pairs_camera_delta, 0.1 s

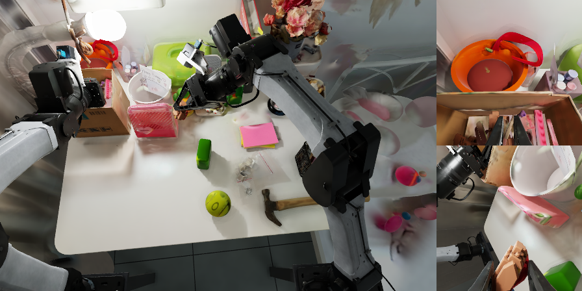R -83 -94 623, -80 38 47, 47 -11 88, 39. L -343 -169 706, -7 -56 83, 100 -7 4, 13. Camera 721, 2 -41 -91

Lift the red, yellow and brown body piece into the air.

R: position x=-1 y=+2 z=-12 rotation rx=-1.4 ry=-3.1 rz=-0.8 grip=-18 | L: position x=+1 y=-19 z=-32 rotation rx=+11.0 ry=-1.0 rz=+0.5 grip=-1
